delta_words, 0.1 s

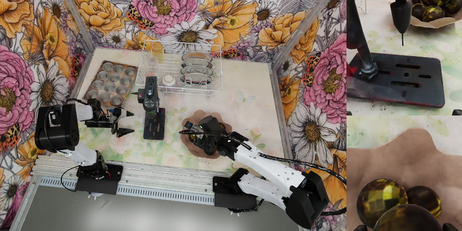R 142 798 321, -24 83 51, 48 -36 80, 66. L -181 813 380, 95 30 11, 12 0 -99, 83. Camera 895, 2 89 46, 100 -2 0

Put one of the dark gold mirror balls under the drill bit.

R right 4 down 7 tipaway 0 close 5 L right 0 close 1
